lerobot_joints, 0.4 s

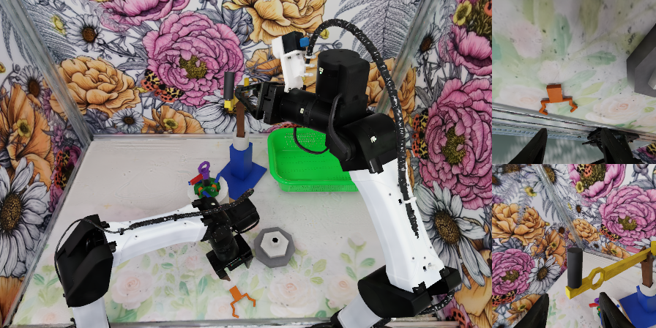R joints 26 90 129 -50 -23 22, 325 -67 532, 63 75 -18, 64 -64 -43, 50. L joints -58 106 83 -59 16 -90, 156 -35 87, -18 -24 -95, 51 -85 12, 54. Camera -145 -50 876, 65 -1 -76, -2 -100 0
{"right_j1.pos": 26.1, "right_j2.pos": 90.0, "right_j3.pos": 128.8, "right_j4.pos": -49.9, "right_j5.pos": -23.1, "right_j6.pos": 21.8, "right_grip.pos": 54, "left_j1.pos": -58.0, "left_j2.pos": 106.5, "left_j3.pos": 82.6, "left_j4.pos": -59.3, "left_j5.pos": 15.9, "left_j6.pos": -89.5, "left_grip.pos": 58}

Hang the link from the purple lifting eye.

{"right_j1.pos": 26.6, "right_j2.pos": 91.0, "right_j3.pos": 130.1, "right_j4.pos": -49.6, "right_j5.pos": -23.1, "right_j6.pos": 22.1, "right_grip.pos": 54, "left_j1.pos": -58.6, "left_j2.pos": 108.8, "left_j3.pos": 80.7, "left_j4.pos": -61.6, "left_j5.pos": 14.8, "left_j6.pos": -90.6, "left_grip.pos": 59}
